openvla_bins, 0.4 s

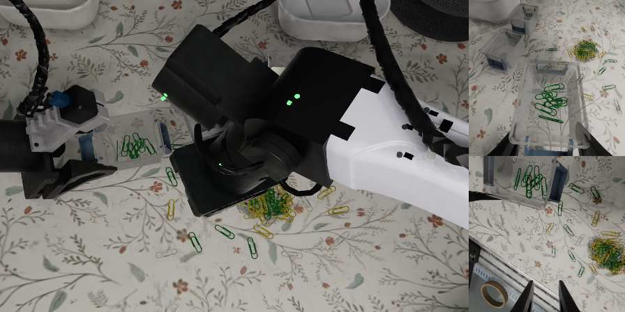R -34 37 601, -37 32 87, 83 -30 46, 25. L -160 -9 670, 75 2 66, 28 90 -34, 56. Camera 704, 5 -36 -93

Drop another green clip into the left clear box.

151 165 165 123 156 136 71 128 128 128 128 128 128 39
